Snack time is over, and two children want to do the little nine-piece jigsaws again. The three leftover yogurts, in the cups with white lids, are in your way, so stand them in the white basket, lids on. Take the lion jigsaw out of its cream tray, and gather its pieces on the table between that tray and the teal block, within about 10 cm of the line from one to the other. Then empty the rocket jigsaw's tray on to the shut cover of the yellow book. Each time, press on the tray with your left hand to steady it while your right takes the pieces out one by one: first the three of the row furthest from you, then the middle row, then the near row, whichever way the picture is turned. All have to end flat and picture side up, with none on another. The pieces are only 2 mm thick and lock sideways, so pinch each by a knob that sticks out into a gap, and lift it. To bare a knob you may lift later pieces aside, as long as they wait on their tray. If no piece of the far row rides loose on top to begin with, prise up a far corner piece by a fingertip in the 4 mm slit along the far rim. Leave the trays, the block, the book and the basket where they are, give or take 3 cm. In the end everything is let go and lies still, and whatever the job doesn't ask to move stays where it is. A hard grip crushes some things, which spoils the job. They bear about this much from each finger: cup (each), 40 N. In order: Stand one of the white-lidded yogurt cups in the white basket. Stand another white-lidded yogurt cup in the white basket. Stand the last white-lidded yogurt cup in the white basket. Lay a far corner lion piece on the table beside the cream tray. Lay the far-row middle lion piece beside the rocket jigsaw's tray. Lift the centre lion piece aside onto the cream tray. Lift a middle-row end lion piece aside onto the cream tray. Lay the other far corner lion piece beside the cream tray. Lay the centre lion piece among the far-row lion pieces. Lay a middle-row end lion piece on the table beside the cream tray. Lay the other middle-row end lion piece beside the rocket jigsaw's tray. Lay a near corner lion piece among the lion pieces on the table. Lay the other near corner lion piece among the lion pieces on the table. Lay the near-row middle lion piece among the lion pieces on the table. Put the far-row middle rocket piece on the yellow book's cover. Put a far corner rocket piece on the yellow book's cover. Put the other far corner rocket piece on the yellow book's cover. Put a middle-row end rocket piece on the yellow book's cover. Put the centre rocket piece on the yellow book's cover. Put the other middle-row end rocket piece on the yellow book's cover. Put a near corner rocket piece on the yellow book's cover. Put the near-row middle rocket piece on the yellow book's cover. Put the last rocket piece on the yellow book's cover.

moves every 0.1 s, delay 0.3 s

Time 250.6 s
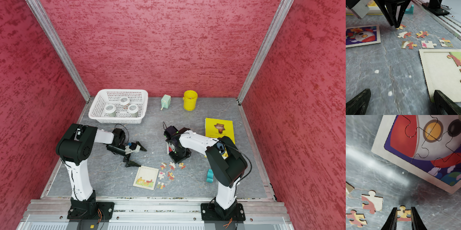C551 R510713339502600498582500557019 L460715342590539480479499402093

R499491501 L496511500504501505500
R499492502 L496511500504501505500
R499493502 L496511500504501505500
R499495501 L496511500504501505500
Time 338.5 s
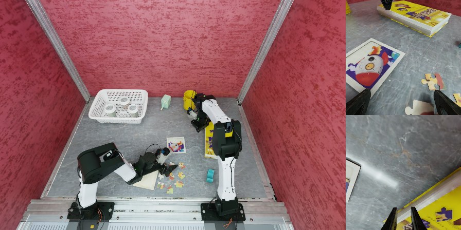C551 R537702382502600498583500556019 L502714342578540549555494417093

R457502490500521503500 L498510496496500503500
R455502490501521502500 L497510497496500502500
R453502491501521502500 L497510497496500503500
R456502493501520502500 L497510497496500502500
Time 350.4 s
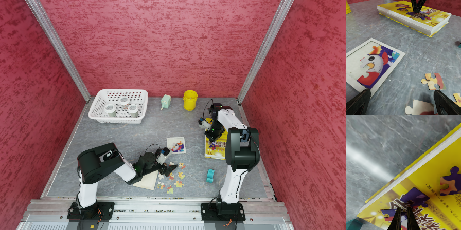C551 R561705368501600497573501568008 L502714342578540549555494417093

R511505501501494500500 L498509497497501503500
R507502501501496500500 L498509497497501503500
R503500502 L498509497497501503500
L498509496497501503500
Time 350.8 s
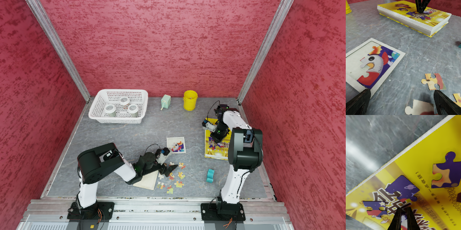C551 R566707367501600498567501575008 L502714342578540549555494417093

L498509496497501503500
R501500499499500500514 L498509496497501503500
R501500499499500500511 L498509496497501503500
R501500499499501500507 L498509497497501503500
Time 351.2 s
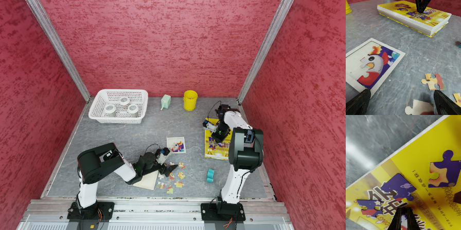C551 R566707368501600499565501576008 L502714342578540549555494417093

L498509497497501503500
L498509497497501502500
L498509496497501503500
R500497500 L499509496497501503500
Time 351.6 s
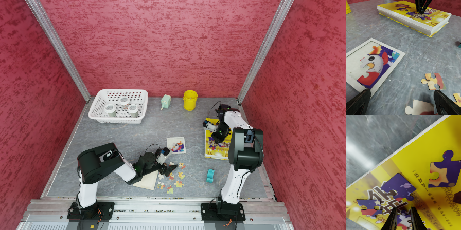C551 R566707368501600499565501576019 L502714342578540549555494417093

R500494500 L498509496497501503500
R500488501 L498509497497501503500
R500484501 L498509497497501503500
R500486501 L498509496497501503500
R500491500 L498509496497501503500
R500494499 L498509496497501503500
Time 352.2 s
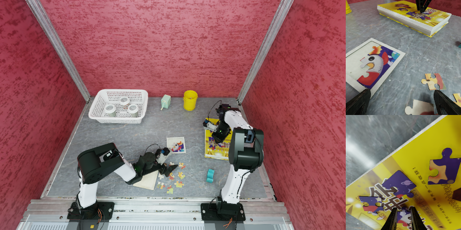C551 R566705368501600498565501576019 L502714342578540549555494417093

R500495500 L498509497497501503500
R500495501 L498509497497501503500
R500495502 L498509497497501503500
R500495502 L498510496497501503500
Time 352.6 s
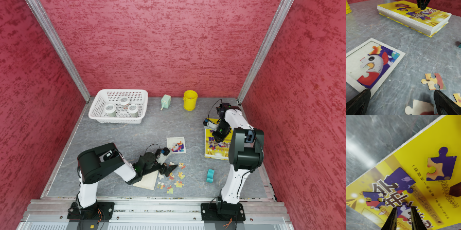C551 R566704367501600497565502576019 L502714342578540549555494417093

R500495502 L498509496497501503500
R500497501 L498510496497501503500
R500498501 L498509496497501503500
L498509496497501503500
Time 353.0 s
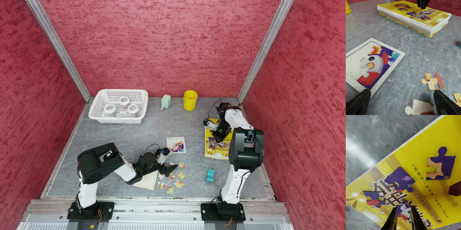C551 R566703368501600497565502576019 L502714342578540549555494417093

L498509497497501503500
L498509497497501503500
R485500500500494500500 L498510497497501503500
R470500500501489500500 L498509496497501503500
R459500500501485500500 L498509496497501503500
R451501499500483500500 L498509496497501503500
R452503498500483500500 L498509497497501503500
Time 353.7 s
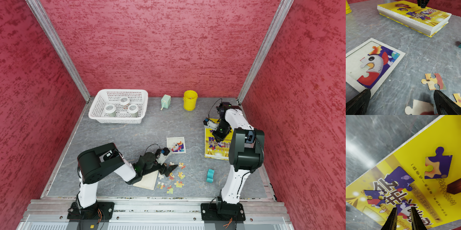C551 R565702368501600498564501577019 L502714342578540549555494417093

R456504498499484500500 L498509497497501503500
R456504499500483500500 L498509497497501503500
R455504500500483500500 L498509496497501503500
R455505500499483500500 L498509496497501503500
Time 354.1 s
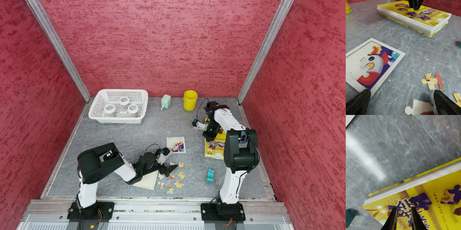C551 R549701368501600499549500587019 L502714342578540549555494417093

R455508500498482500500 L498509496497501503500
R455511499497482499500 L498509496497501503500
R456515496495482499500 L498510496497501503500
R455515495495482498500 L498509497497501503500
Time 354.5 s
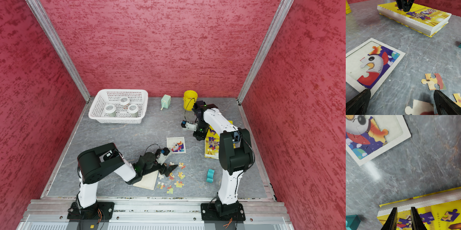C551 R535699369500600503534497594019 L502714342578540549555494417093

R455514495496482498500 L498509497497501503500
R456514496496482498500 L498509497497501503500
R459521495496483498500 L498509496497501503500
R465527495496485498500 L498509496497501503500
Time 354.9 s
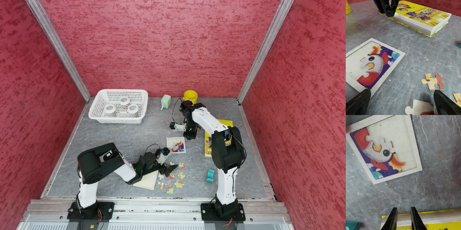C551 R520699369499600503518497598019 L502714342578540549555494417093

R471530494495487497500 L498510496497501503500
R475528497496488498500 L498509497497501503500
R481522500498491499500 L498509497497501502500
R485522498498493499500 L498510497497501503500
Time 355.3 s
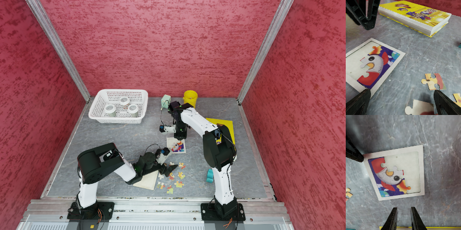C551 R509702368500600502503498600019 L502714342578540549555494417093

R487523498498494499500 L498509496497501503500
R487525498498495499500 L498509496497501503500
R487526497498495499500 L498509496497501503500
R488525497498496499500 L498510496497501503500
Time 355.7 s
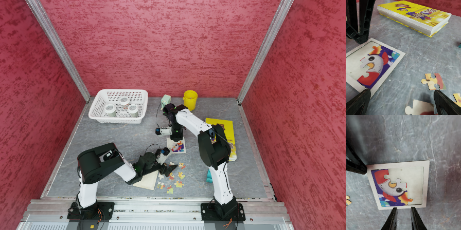C551 R505704368500600501498499600019 L502714342578540549555494417093

R489525497498496499500 L498510496497501503500
R490527496497496498500 L498509497497501503500
R492527495497496498500 L498509497497501503500
R494525495497497498500 L498510497497501503500
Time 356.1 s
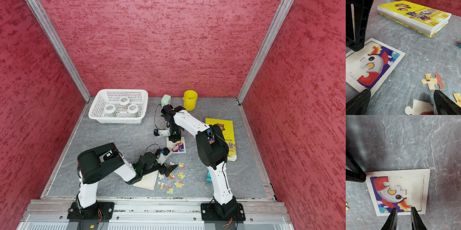C551 R502706368499600502496498600019 L502714342578540549555494417093

R495522495497497498500 L498509496497501503500
R497521494497497498500 L498509496497501503500
R497521494497497498500 L498509496497501503500
R497521494496497498500 L498509497497501503500
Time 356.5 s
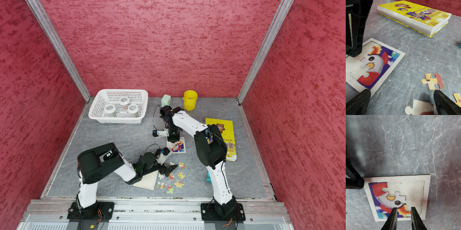C551 R501707368499600503495497600019 L502714342578540549555494417093

R498521493496497497500 L498509497497501503500
R498519493496497498500 L498509496497501503500
R500513495498498498500 L498509496497501503500
R500504499 L498509496497501503500
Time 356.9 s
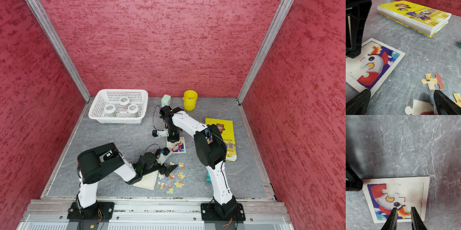C551 R500709368499600502494498600019 L502714342578540549555494417093

L498509497497501503500
R500499501 L498509497497501503500
R500499501 L498509496497501503500
L498509496497501503500
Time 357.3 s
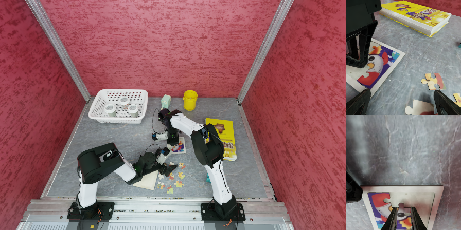C551 R500713366501600499492501600019 L502714342578540549555494417093

L498509496497501503500
L498509497497501503500
R499503498499499499500 L498510497497501503500
R497508496497497499500 L498509497497501503500
R498511495497497498500 L498509496497501503500
R499512496496498498500 L498509496497501503500
R500507498 L498509496497501503500
R500505499 L498509497497501503500
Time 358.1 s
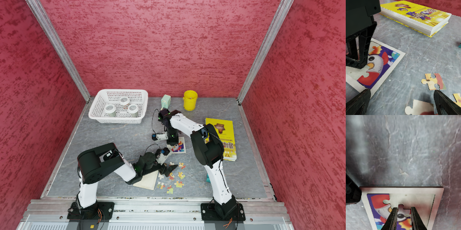C551 R500715366502600499490502600019 L502714342578540549555494417093

R500505499 L498509497497501503500
R500505498 L498510497497501503500
R500505498 L498509496497501503500
R500505498 L498509496497501503500
R500504499498500500495 L498509496497501503500
R500504499499500500495 L498509497497501503500
R500504499499500500492 L498509497497501503500
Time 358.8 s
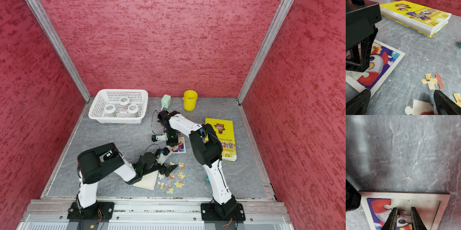C551 R500715366503600498490503599019 L502714342578540549555494417093

R500504500500500500493 L498509496497501503500
R500503501500500500495 L498509496497501503500
R500503501501500500495 L498509496497501503500
R500503501500500500495 L498509497497501502500
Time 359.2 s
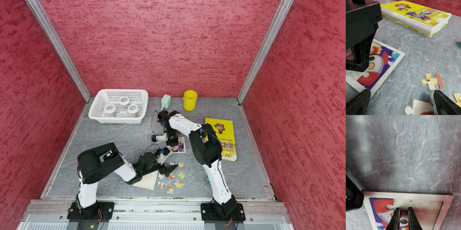C551 R500715365503600496489504599008 L502714342578540549555494417093

R501502500500500500495 L498509497497501503500
R501499500500501500505 L498509496497501503500
R500496501 L498509496497501503500
R500488501 L498509496497501503500
R500481501 L498509497497501503500
R499481502 L498509496497501503500
R500482501 L498509496497501503500
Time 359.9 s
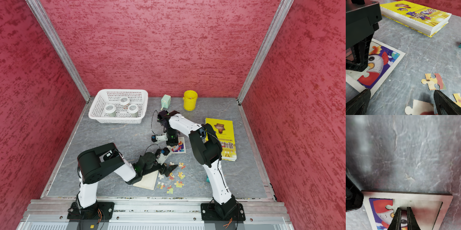C551 R500715365503600496489504599008 L502714342578540549555494417093

R501482500 L498509496497501503500
R501482500 L498509497497501503500
R501482500 L498509497497501502500
R501482500 L498509497497501503500
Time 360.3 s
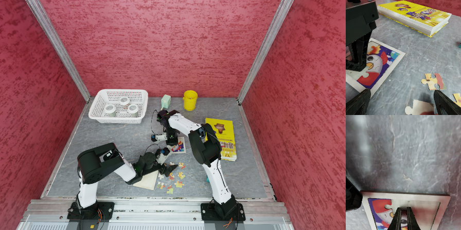C551 R499715366503600496489504599008 L502714342578540549555494417093

R500484501 L498509496497501503500
R500486501 L498509496497501503500
R500488501 L498509496497501502500
R500489501 L498509496497501502500
R499490502 L498509496497501503500
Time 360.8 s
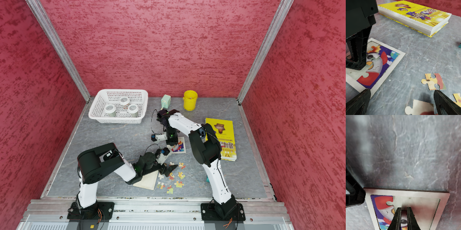C551 R499714365504600495489505599008 L502714342578540549555494417093

R499493502 L498509496497501503500
R499497502 L498509497497501503500
L498509497497501503500
L498509497497501503500
